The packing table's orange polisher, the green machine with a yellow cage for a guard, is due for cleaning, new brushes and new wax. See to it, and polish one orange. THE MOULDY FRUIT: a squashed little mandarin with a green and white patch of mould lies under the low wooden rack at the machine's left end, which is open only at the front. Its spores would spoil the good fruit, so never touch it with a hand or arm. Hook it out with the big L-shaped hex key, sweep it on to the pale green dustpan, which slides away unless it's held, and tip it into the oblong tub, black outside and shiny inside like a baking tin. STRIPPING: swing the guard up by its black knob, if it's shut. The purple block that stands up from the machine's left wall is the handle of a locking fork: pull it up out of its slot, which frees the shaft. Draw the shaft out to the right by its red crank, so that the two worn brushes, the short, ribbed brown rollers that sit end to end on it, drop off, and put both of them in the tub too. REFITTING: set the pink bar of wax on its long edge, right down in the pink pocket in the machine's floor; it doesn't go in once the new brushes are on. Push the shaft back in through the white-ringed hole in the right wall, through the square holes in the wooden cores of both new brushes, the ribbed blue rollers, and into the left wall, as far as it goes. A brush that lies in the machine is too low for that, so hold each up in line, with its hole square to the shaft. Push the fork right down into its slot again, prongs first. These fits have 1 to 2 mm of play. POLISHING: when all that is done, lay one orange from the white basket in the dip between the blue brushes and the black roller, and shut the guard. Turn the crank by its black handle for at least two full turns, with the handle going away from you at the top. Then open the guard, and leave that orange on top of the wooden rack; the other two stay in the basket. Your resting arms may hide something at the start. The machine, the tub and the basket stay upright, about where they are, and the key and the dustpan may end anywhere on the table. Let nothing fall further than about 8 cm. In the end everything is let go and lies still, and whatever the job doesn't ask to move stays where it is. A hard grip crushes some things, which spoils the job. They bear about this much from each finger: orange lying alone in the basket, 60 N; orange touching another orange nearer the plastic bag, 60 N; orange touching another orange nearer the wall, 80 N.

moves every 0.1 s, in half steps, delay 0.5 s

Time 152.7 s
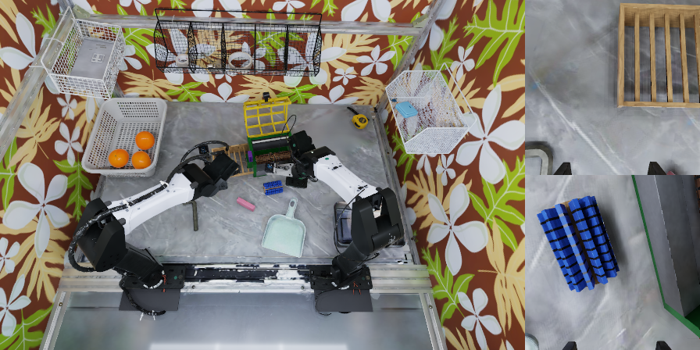C560 R529722376478593528507473596046 L462710370487580558598501520045

R526482556530466520500 L564496540491502499500
R523480555529468518500 L558498535492500501500
R517472551528470516500 L548500526492500501500
R514466548528474516500 L541502520490500502500
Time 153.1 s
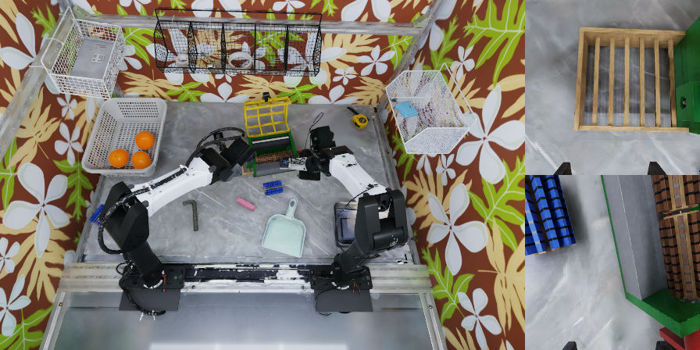C560 R537720384465587535499462592046 L473707380488581558598500520045

R508466540525478513500 L529506512492500501500
R507470532521482513500 L525508507492500501500
R503472529517484510500 L521510504493500503500
R506472526516488508500 L522508506492502501500
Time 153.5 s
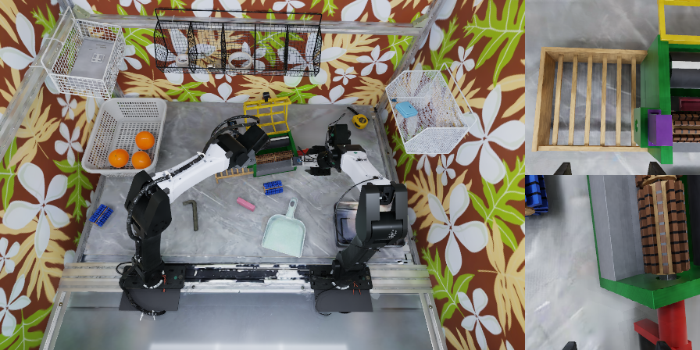C560 R544722392453580537490454588046 L484705389489582557598499520045

R506474524515490509500 L521508504494502500500
R507474521515490509500 L518510501494502500500
R504476520512492508500 L513510501494500502500
R506476519511494506500 L516510502494500502500
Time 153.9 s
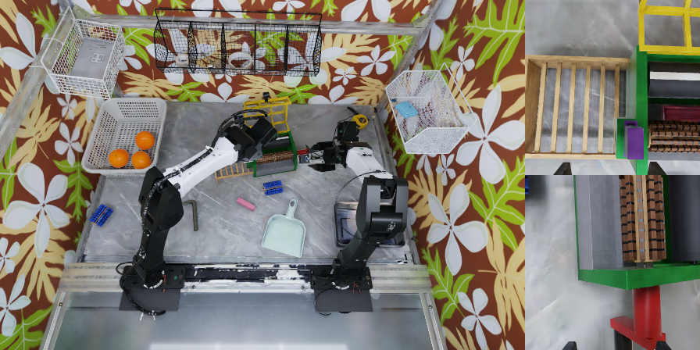C560 R546721396447576538485448584046 L487704392489582556598499520045

R506476519511494506500 L518510501494500502500
R505478517509494507500 L515510500
R505480513509496505500 L509512496
R501480508507498506500 L506512493
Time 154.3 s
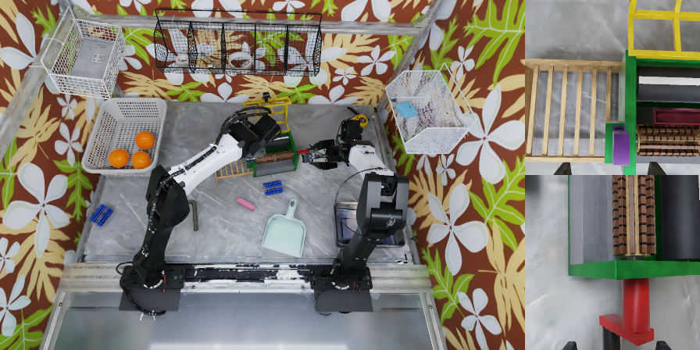C560 R547720397445574538484445582046 L489704393489583555598499520045

R500480506506498504500 L506512493
R500480506504498505500 L507512495
R500480506506500504500 L507510495
R500480506504500505500 L507512495
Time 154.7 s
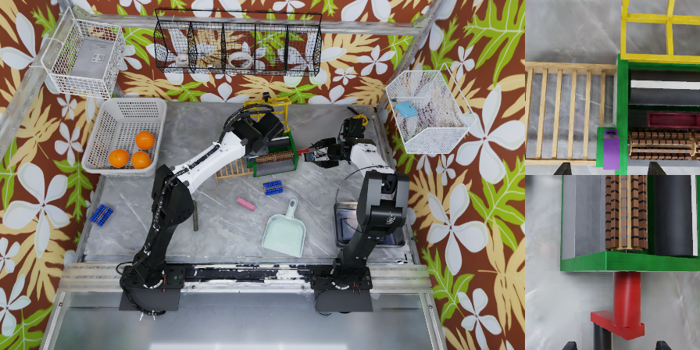C560 R548720399443572539482443580046 L491703395489583555598500520045

R500482506504500505500 L507510495
R500482506504500505500 L507510495
R500482506504500505500 L507510497
R500482506504500505500 L507510495
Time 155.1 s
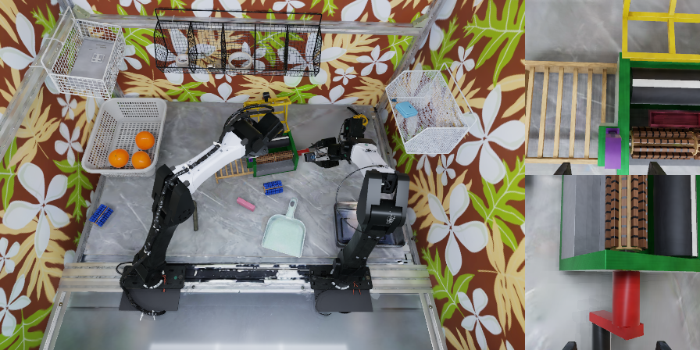C560 R548720399443572539482443580046 L490704394488583554598500520045

R500482506504500505500 L507510497
R500482506504500505500 L507510497
R500482506506500504500 L507510497
R500486504 L507510497
R502490504 L507510497
R502490504 L507510497
R502490504 L507510497
R502490504 L507510495
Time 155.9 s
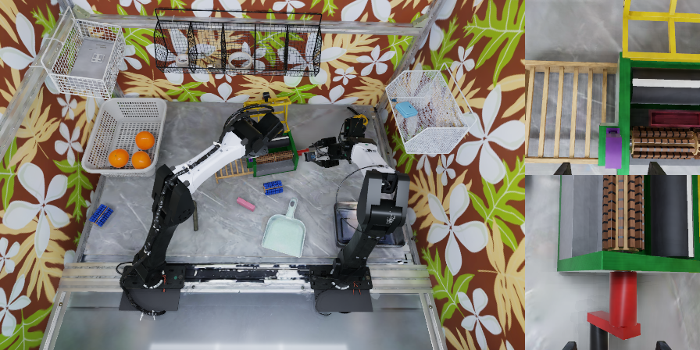C560 R548719399442571539482442580046 L490704394488583554598501520045

R499492503 L507508495
R499490503 L507508495
R502490504 L507508497
R499492503 L506508498
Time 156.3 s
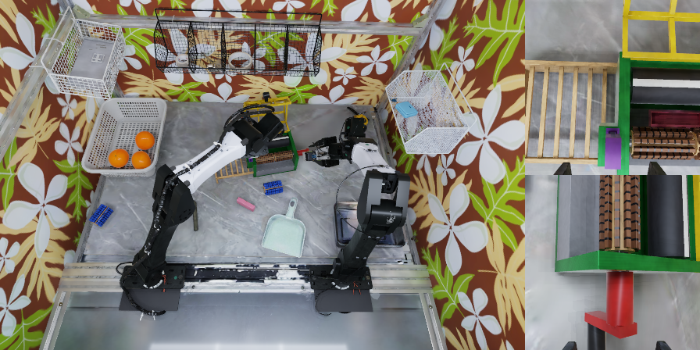C560 R548719399441571539483442579046 L490704394488583554598501520045

R501492502 L506508498
R501492502 L505508496
R501492502 L505508496
R492500508 L506518498
R484510513 L505530502
R473522518 L506548504497502499496
R469534519 L504560505
R468542517 L504558505
R480534510 L506532508
R487530510497504499500 L508522508
R489528509497506497500 L507520506
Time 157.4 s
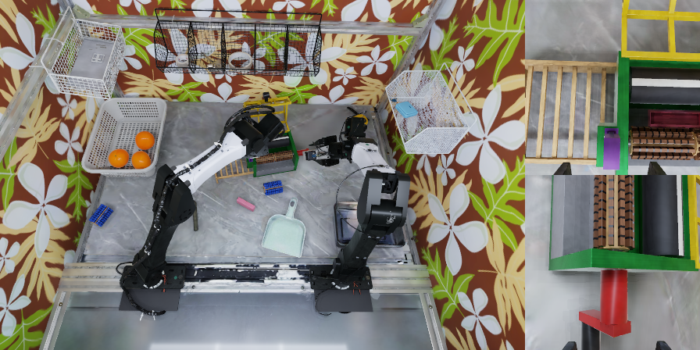C560 R547718401441569541483439578046 L491706394488583554598501520044

R488532507497504497500 L503526503
R487534505494504496500 L501522502
R489532505496504495500 L501520502
R492530506496506495500 L503520501
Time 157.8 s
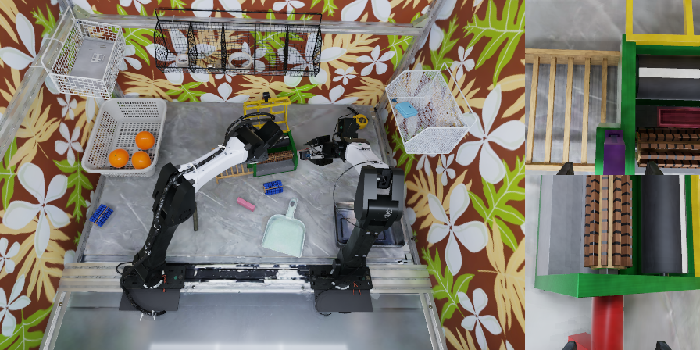C560 R543721404440568541483439577046 L491713394488584553598501520042

R490528506497506497500 L503518501
R493526505497506497500 L503514501
R496524502497504497500 L500514500
R499522498496504495500 L499512498
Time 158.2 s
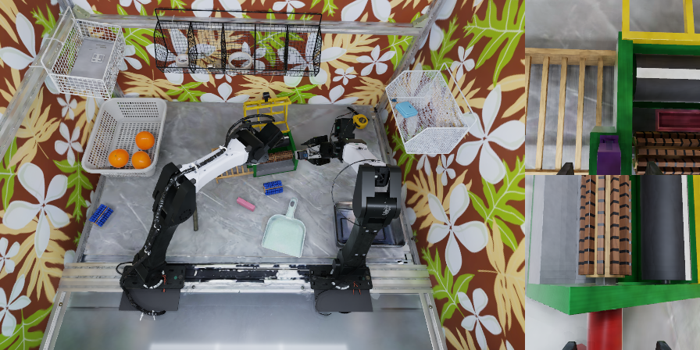C560 R541724405439568540483439577046 L491716395488584553598501520042

R500522496496504495500 L499510498
R500520496496504495500 L497508499
R500520496496504495500 L497508499
R500522496494504496500 L499508498
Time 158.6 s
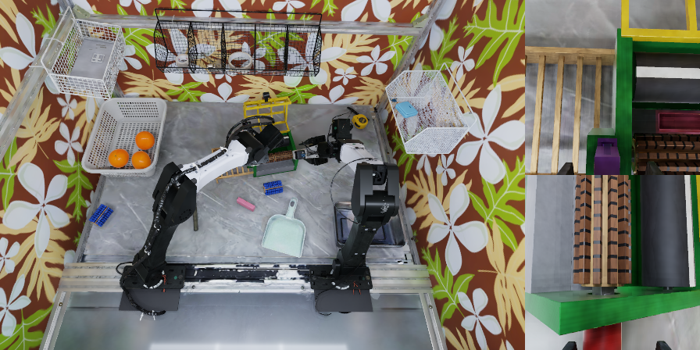C560 R539725406439568541483439577046 L492717395489584554598500520042

R500520496494504496500 L499508498
R500520496494504496500 L499508498
R500520496494504496500 L497508499
R500520496494504496500 L497508499
R500520496494504496500 L499508498
R500518496496504495500 L498508496
R500514496 L499508498
R501508497 L497508499
L497508499
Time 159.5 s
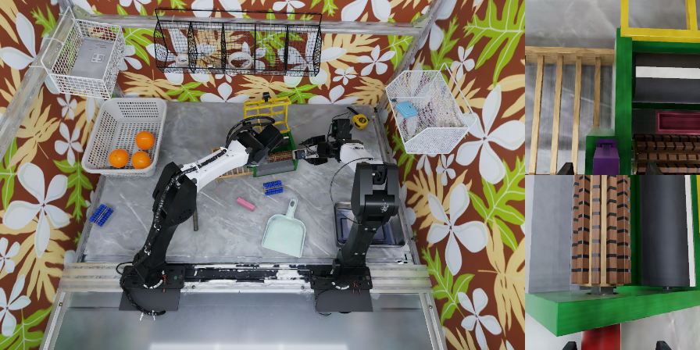C560 R540725406440568541484439577046 L492717395489584554598500520042

L499508498
L498508496
L499508498
L497508499
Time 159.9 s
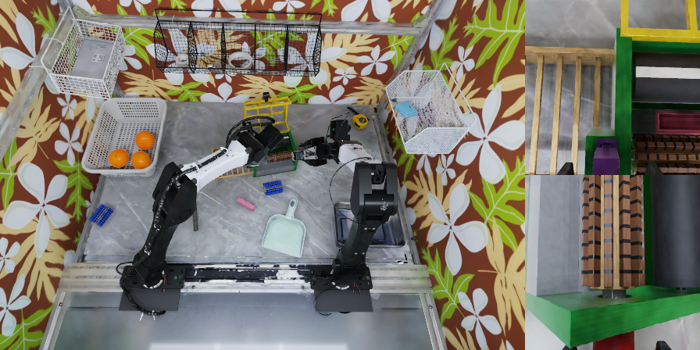C560 R539727406441570541484441579046 L492717395489584554598500520042

L497508499
L499508498
L498508496
L499508498
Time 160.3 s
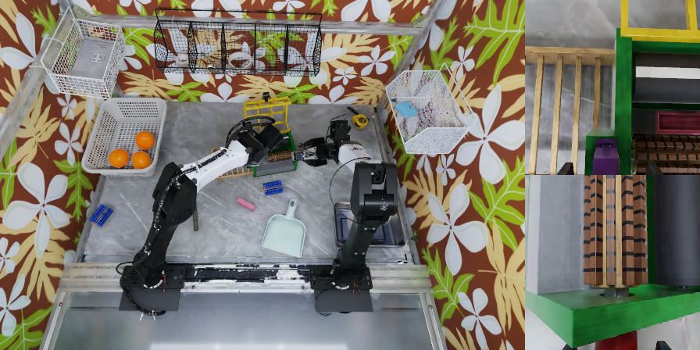C560 R540728406442570541484441579046 L492717395489584554598500520042

L497508499
L497508499
L497508499
L499508498
L498508496
L497506499
L499506498
L499504498
hold
R500498500501500502494 L499504498498502501494
R500498500501500502494 L499504498498502501494
R498498501501500502487 L497504499498502501487
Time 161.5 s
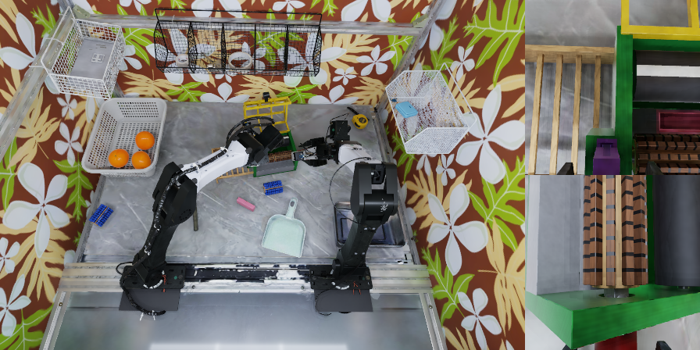C560 R540728406442570541484440579046 L492718395489584554598500520042

R498496501501498502487 L497504499498502501487
R499496503501498502487 L497504499498502501487
R498496501501498502487 L497504499498502501487
R499498498498498501487 L497504499498502501487
R499498498498500501487 L499504498498500501490
R499498498498500501494 L499504498500500500491
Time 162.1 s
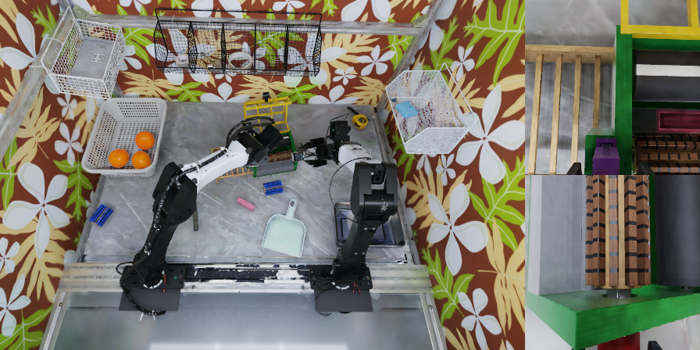C560 R540728405442570541484441579030 L492718395489584553598500519026

R499498498498500501494 L500502500500500500495
R499500498498500501494 L500488500500500500495
R498502501500500500504 L499474498500500500495
L500472500500500500504
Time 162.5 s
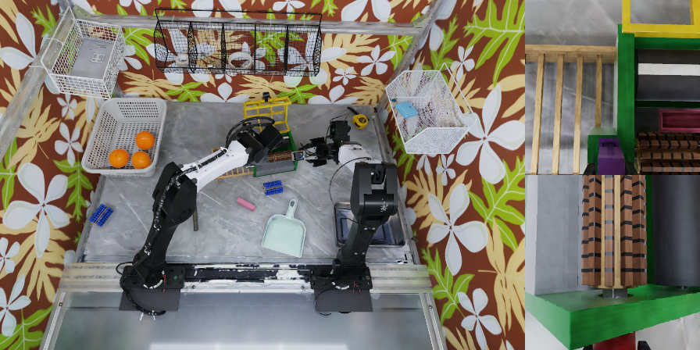C560 R540728406442570542484440578025 L491718395489584553598501519014

L501462502
L500458500
L500460500
L501464502
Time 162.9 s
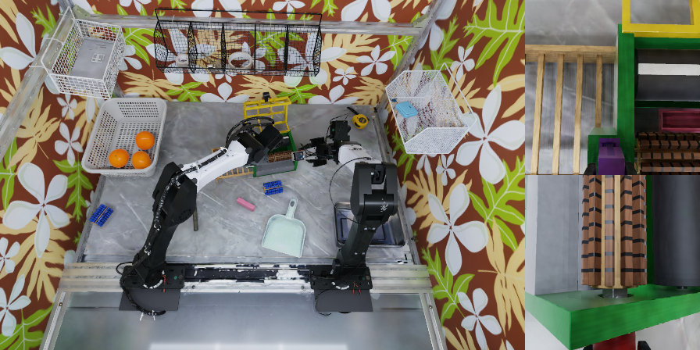C560 R540728406442570542484440578025 L491718395489584553598501519014

L501470502
L501474502
L501478502
L501480502
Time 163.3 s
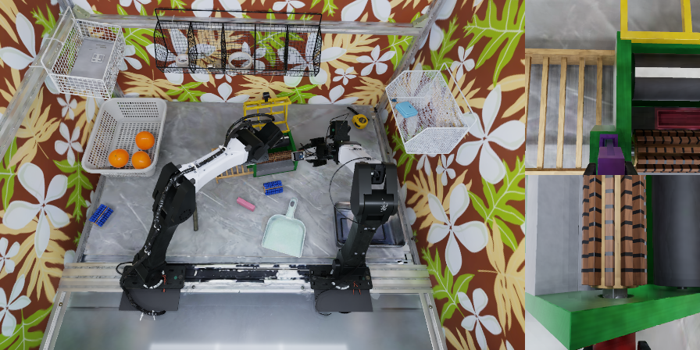C560 R539728406442570541484440578025 L491714395489584553598501519014

L501482502
L500488500
L500496500
hold
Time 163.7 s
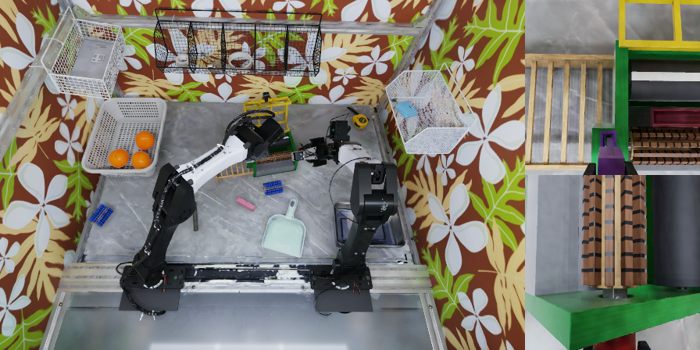C560 R539728406442570541484440578025 L491710395489584553598501519014

hold
hold
hold
hold
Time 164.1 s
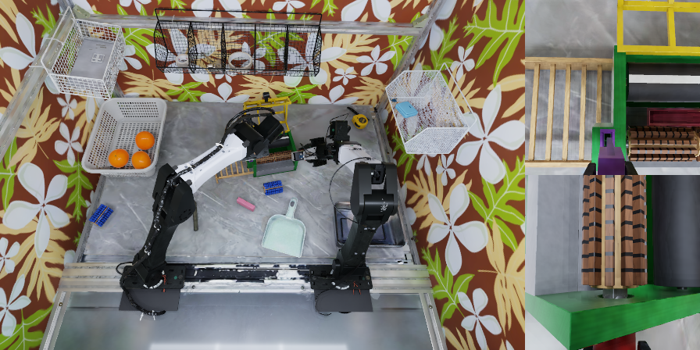C560 R539728406442570541484440578025 L491708394489584553598500519014

hold
hold
hold
R507502501504500500500
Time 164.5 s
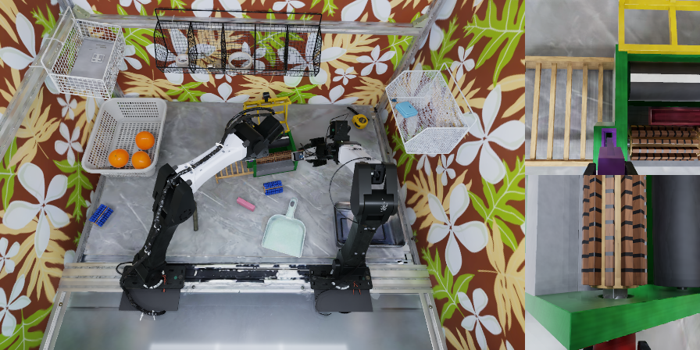C560 R539728406442570541484440578025 L491708394489584553598501519014

R514500503507500501500
R524500505514500503500
R533500506517500504500
R533500506517500504500
